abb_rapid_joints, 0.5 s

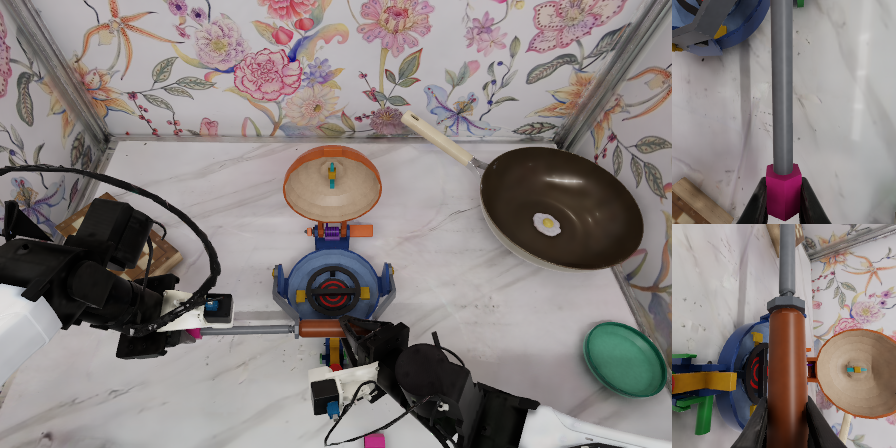R joints 60 71 23 25 18 -65, 221 -19 127, 70 61 -38, 47 1 88, 25. L joints -11 72 58 -66 16 77, 216 213 136, 11 -31 -94, -99 -3 -11, 22. Camera 8 8 696, 58 -1 -81, 0 -100 1
T_ROB_R: MoveAbsJ [59.7,71.4,22.9,25.2,17.6,-64.8], vmax, fine, tool0;
T_ROB_R: g_MoveTo 25.4;
T_ROB_L: MoveAbsJ [-11.0,71.7,58.0,-66.3,16.5,76.9], vmax, fine, tool0;
T_ROB_L: g_MoveTo 22.1;

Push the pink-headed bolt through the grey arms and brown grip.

T_ROB_R: MoveAbsJ [59.7,71.4,23.0,25.2,17.5,-64.8], vmax, fine, tool0;
T_ROB_R: g_MoveTo 0.0;
T_ROB_L: MoveAbsJ [-13.5,72.5,57.9,-64.4,17.2,75.2], vmax, fine, tool0;
T_ROB_L: g_MoveTo 0.0;
